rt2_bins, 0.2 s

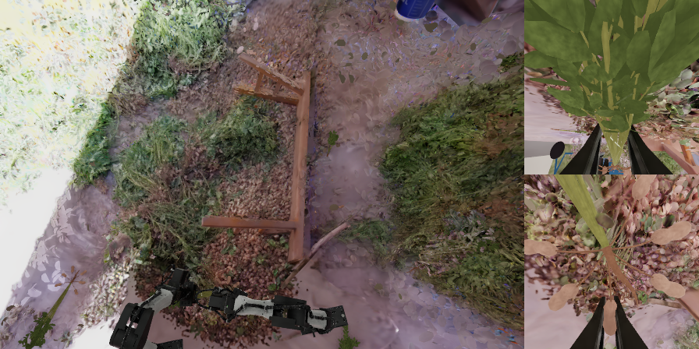R 149 -3 129, 16 -3 -99, 80 -58 15, 11. L 206 186 78, -8 -41 -91, 99 -15 -1, 32. Camera 70 -101 1520, 44 -8 -89, -18 -98 0

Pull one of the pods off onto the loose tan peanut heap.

0 127 126 129 128 128 128 227 130 127 128 127 126 126 254
